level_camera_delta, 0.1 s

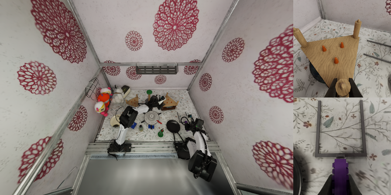R 420 854 333, 2 81 58, 100 -2 -1, 21. L 188 759 536, 84 41 36, 39 1 -92, 18. Camera 897, 0 77 64, 100 1 0

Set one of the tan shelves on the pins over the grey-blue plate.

R500500500500500500525 L500497501501500500487
